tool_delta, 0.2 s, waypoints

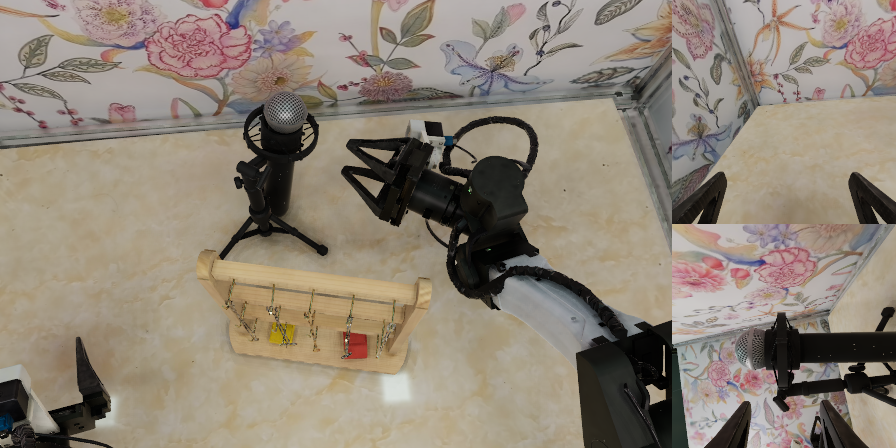R 20 600 346, -89 -2 45, -12 97 -20, 49. L -352 624 97, -31 9 95, 94 19 29, 93. Camera 766, -1 92 39, 100 1 0

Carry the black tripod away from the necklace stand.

R495498501500497500501 L500500500
